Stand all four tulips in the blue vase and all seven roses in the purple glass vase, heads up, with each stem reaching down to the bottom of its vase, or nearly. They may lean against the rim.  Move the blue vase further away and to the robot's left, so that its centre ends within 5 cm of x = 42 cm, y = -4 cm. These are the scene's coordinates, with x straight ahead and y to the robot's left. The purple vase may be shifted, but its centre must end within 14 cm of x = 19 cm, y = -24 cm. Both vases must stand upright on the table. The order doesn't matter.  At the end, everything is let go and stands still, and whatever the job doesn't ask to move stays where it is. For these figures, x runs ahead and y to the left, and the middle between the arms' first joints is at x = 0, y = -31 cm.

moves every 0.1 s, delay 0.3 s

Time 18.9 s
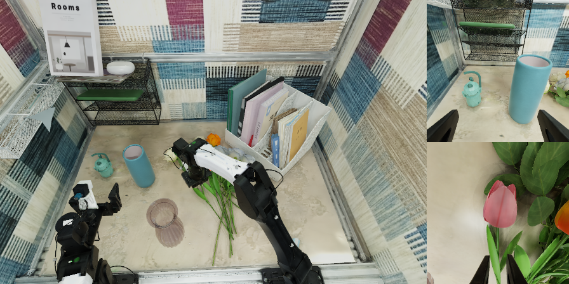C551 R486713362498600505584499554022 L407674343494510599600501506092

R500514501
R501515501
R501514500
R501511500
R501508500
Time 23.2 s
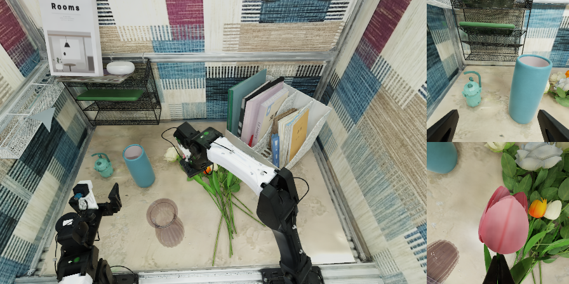C551 R483680362476593526581505558004 L407674343494510599600501506092

R477431504524496522500
R477429503525496522500
R477427503525496523500
R478427503525497523500
R479425503525497523500
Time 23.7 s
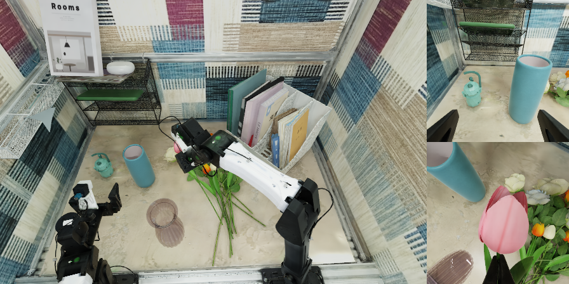C551 R476661360454578543576509565004 L407674343494510599600501506092

R479424502525497524500
R479422501526497524500
R480420500526497524500
R481418499526497525500
R482416498526497525500
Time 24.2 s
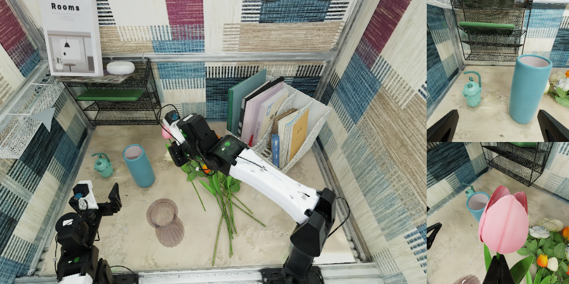C551 R468641360436553556570510571004 L407674343494510599600501506092

R483415497526497526500
R484414496526497526500
R484412496527497527500
R483411496527497527500
R481415498527497527500
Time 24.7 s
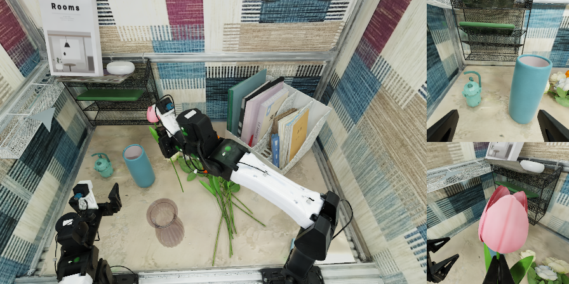C551 R460621359424522561563508577004 L407674343494510599600501506092

R480424498526497526500
R477451504523497522500
R475472508520497518500
R482482505515497513500
R485487505511498510500
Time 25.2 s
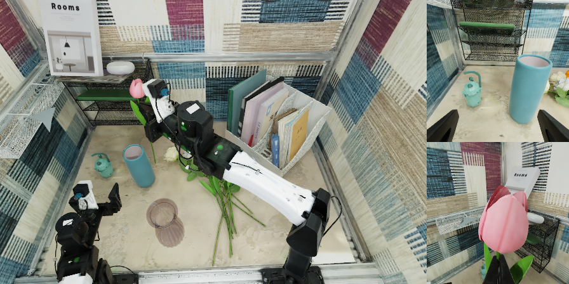C551 R450598361421484559559502581004 L407674343494510599600501506092

R490483504508499509500
R492481504508499509500
R493485504506500508500
R493491504505500506500
R494492503505500505500
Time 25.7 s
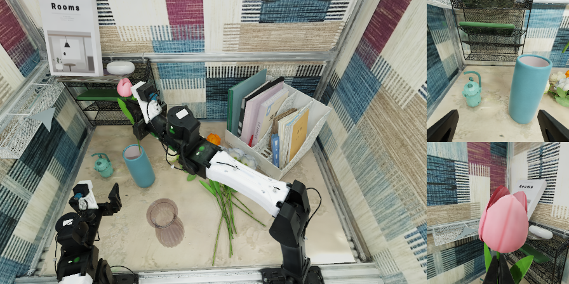C551 R443601365421476556557500582004 L407674343494510599600501506092

R495490504505500505500
R496489503505500506500
R496488502504500506500
R496490502504500505500
R497489501504500505500
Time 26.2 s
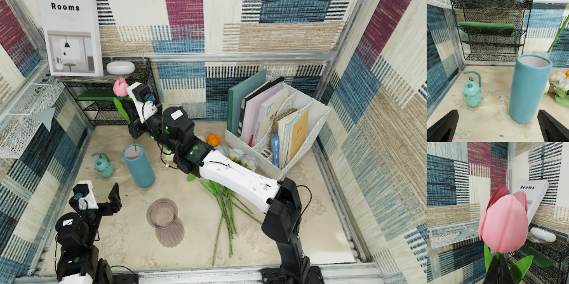C551 R440603367421475555557499582004 L407674343494510599600501506092

R499488501504500505500
R501487500504500505500
R502486499504500505500
R502486499504500505500
R502486498504500505500
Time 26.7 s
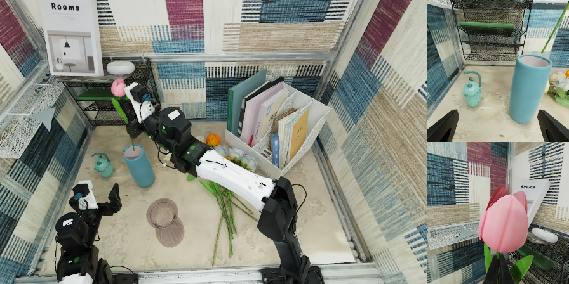C551 R438604368421475555557499582004 L407674343494510599600501506092

R501488499504500504500
R500493499502500503500
R500497500
hold
R500502501
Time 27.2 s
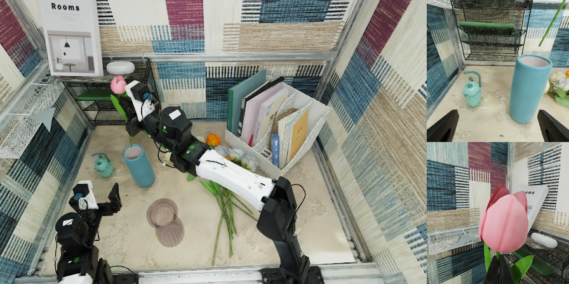C551 R439600368422470554557499582004 L407674343494510599600501506092

R499503500
R499503500
R499503501
R500502501
R500502501
R500502500
hold
R500502500
R500502501
R500502501
R500502500
hold
R500502500
R500502501
R500502501
R494516502497500496500
R488530504495500494500
R484541506493500491500
R480550508492500490500
R478554507491500489500
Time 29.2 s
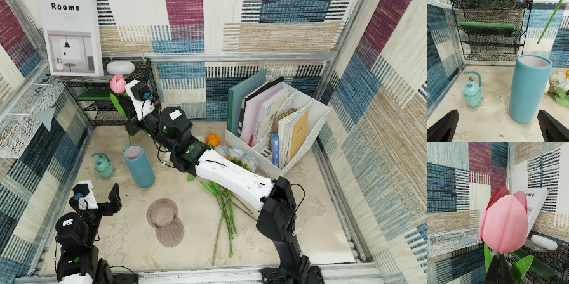C551 R438602368422471555557499582004 L407674343494510599600501506092

R479551505491500490500
R479549505491500490500
R479546506491500491500
R482538506492500493500
R483535507493500494500
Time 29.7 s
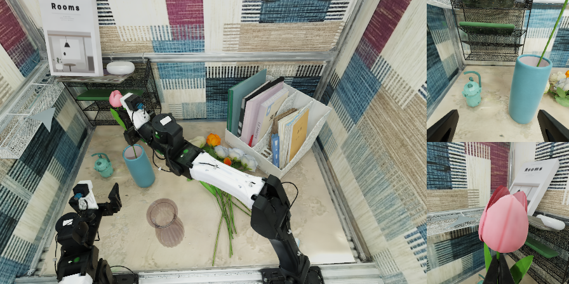C551 R431621371418488557557499582004 L407674343494510599600501506092

R483530506494500495500
R486521505495500497500
R486524506495500497500
R486528507496500497500
R486528507496500498500
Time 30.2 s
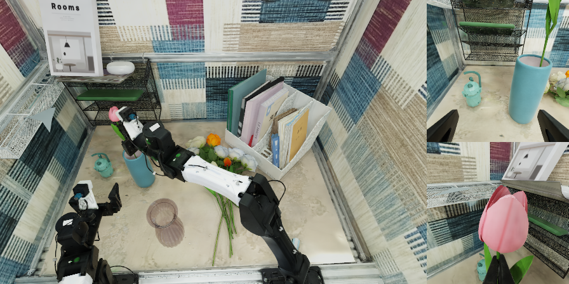C551 R425638374418502557557500582004 L407674343494510599600501506092

R489520505497500499500
R491515505497500499500
R493507504
R493503504499500501500
R494505504
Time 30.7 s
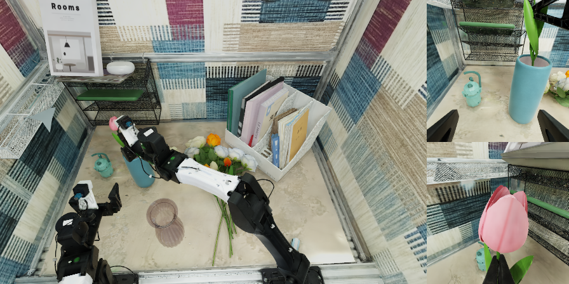C551 R421651376418511557557501582004 L407674343494510599600501506092

R494505504
R495505504499500501500
R495503504
R496500504499500502500
R496500504
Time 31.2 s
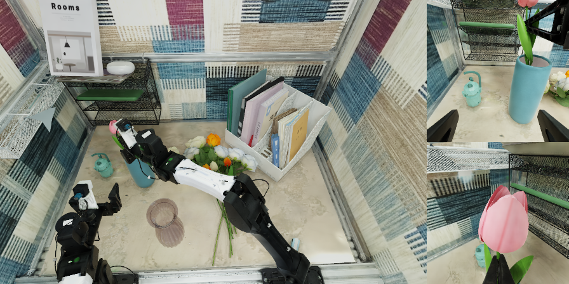C551 R420656377418513556557501582004 L407674343494510599600501506092

R496499503
R496498503
R497496502
R498493502
R498492501
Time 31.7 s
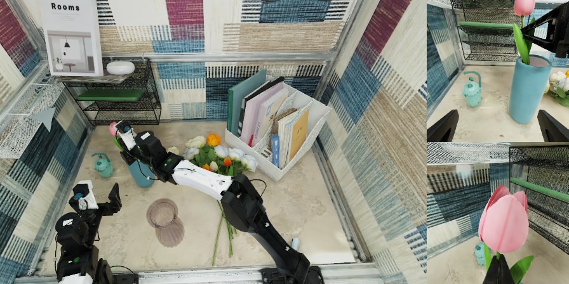C551 R419659378419515556557501582004 L407674343494510599600501506092

R498491501
R498492502
R498492502
R499495501
R499498500
hold
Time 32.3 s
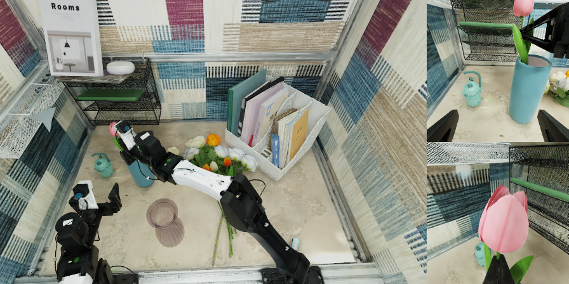C551 R418657378419514556557502582004 L407674343494510599600501506092

hold
R500499500500500500517
R500499500500500500517
R500499500500500499511
hold
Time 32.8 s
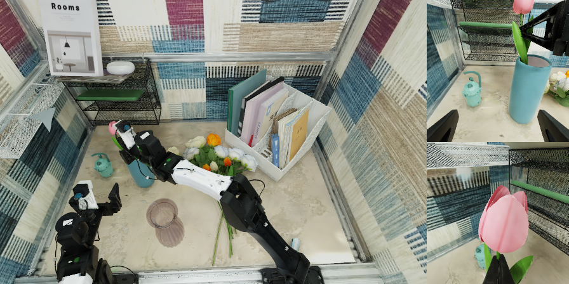C551 R418657378418513556557503582015 L407674343494510599600501506092

hold
R500503500
R500504500
R500504500
R513504491
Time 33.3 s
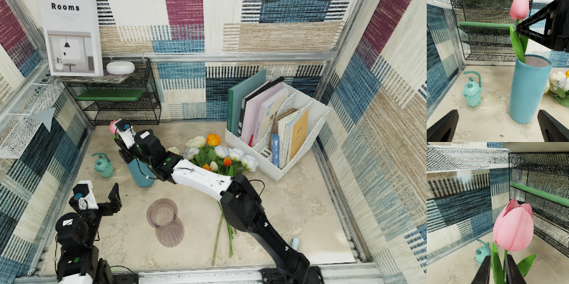C551 R418656378418512556557503582020 L407674343494510599600501506092

R525503483
R537500475
R529473481504500505500
R531456480506500509500
R533459479506500509500
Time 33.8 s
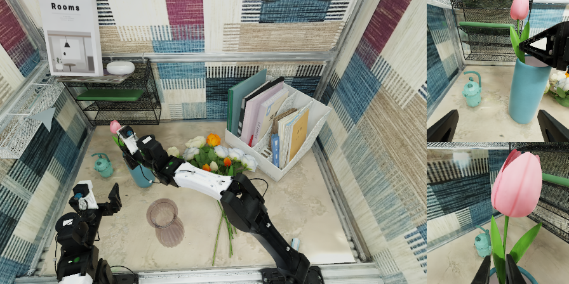C551 R425668374420522555557502582020 L407674343494510599600501506092

R540470473504500506500
R536471478498502502500
R530471485493505498500
R530480492488507494500
R533495495484508489500
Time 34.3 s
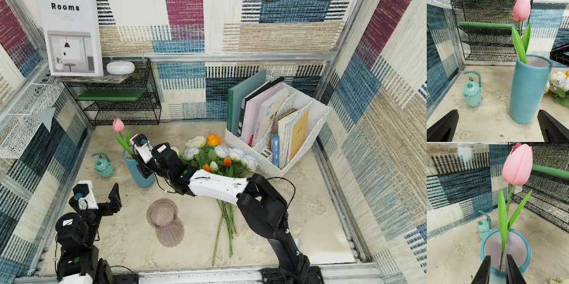C551 R435664367420522555557502582020 L407674343494510599600501506092

R537506499481509487500
R539510500480510486500
R544512503480511486500
R546511503481511486500
R547511501481511486500
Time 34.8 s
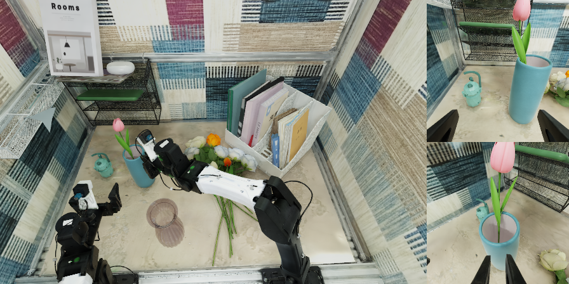C551 R444665365428542555564509577020 L407674343494510599600501506092

R548510500481511486500
R548512499481511485500
R547516498480511485500
R547523497480511484500
R546531497478511483500
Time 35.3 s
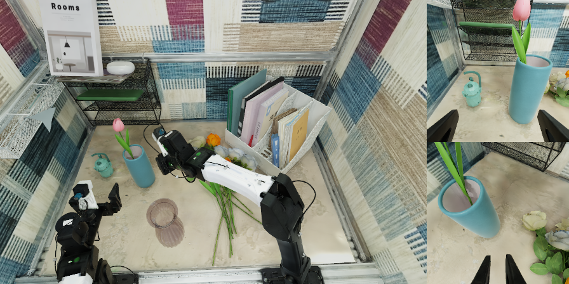C551 R459672369445566551575512565020 L407674343494510599600501506092

R547538495477511482500
R548538494476511481500
R549535492476510482500
R548531492477510483500
R546529490478510484500
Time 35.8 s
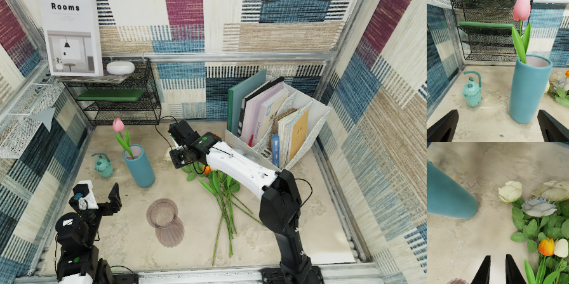C551 R474679372466585541586510550020 L407674343494510599600501506092

R541526488480509485500
R535522487482507487500
R525514486486505491500
R522511487488504492500
R520509488490504493500
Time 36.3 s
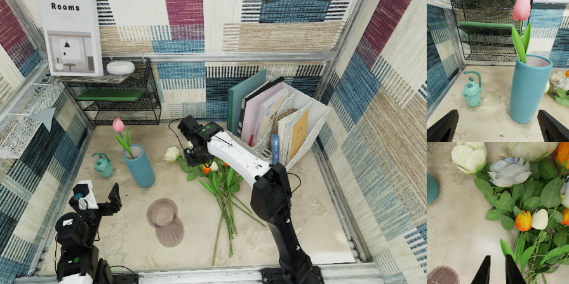C551 R488689374486596524593505538020 L407674343494510599600501506092

R519509490491504494500
R519509491491503494500
R517508492491503494500
R515507492492503495500
R515507491492503495500
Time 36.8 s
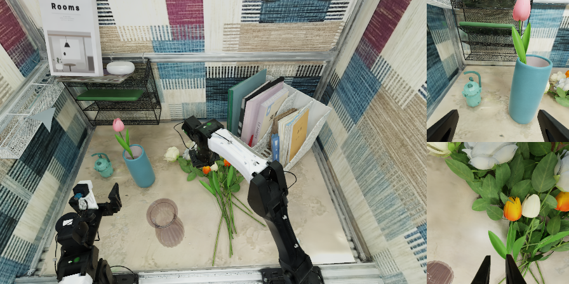C551 R494692373493598516594502533020 L407674343494510599600501506092

R516507490492503495500
R513506491493502495500
R510504491494502496500
R508502491495501497500
R507501491496501497500
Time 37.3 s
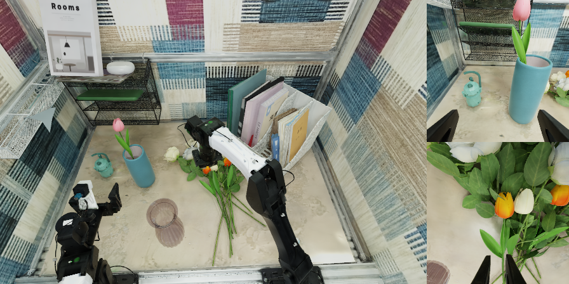C551 R497694373496599511595500531020 L407674343494510599600501506092

R507501492496501498500
R506501492496501498500
R505501493497501498500
R504501495
R503500497
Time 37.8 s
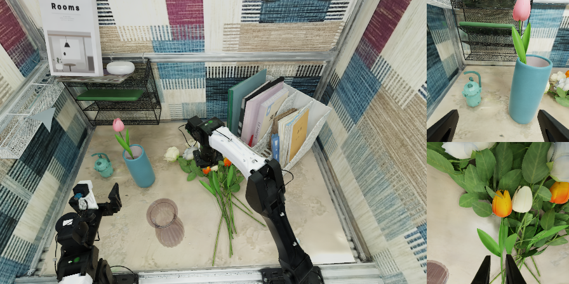C551 R497694372498600509595499530020 L407674343494510599600501506092

R502500498
hold
hold
hold
R502515500
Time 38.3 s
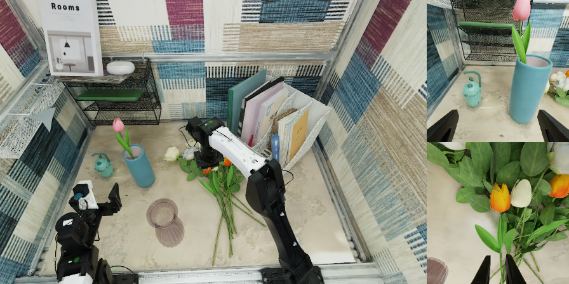C551 R498694371499600508596499529020 L407674343494510599600501506092

R503529501
R502534502
R497517508505499504500
R492508512507499506500
R491504513508499506500
R492504510507499505500
R493503508506499504500
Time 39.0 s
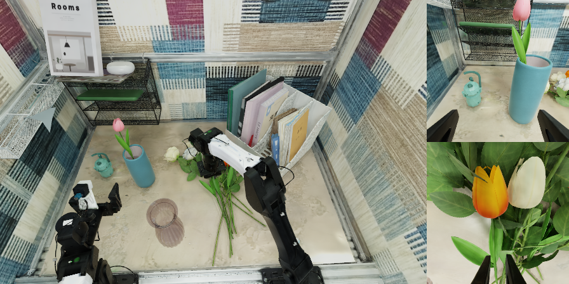C551 R501709369504600502596496529020 L407674343494510599600501506092

R494500508505499504500
R494498508505499504500
R495499506505499503500
R496500505504499503500
R496501505504499503500
